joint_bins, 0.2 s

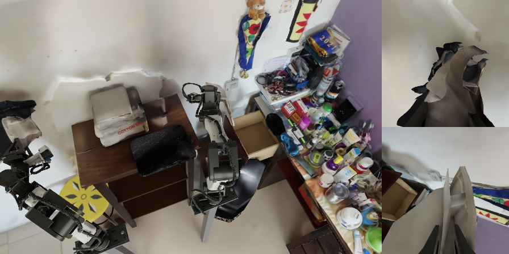R joints -16 80 55 -5 18 -82, 393 -415 725, 70 -52 -49, 42 -26 87, 18. L joints 38 85 41 53 44 82, 393 409 804, 99 -10 12, 11 -4 -99, 42. Camera -297 -27 1678, 50 -20 -84, -36 -93 0

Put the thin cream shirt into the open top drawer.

107 159 143 131 122 128 0 128 128 128 128 128 128 0
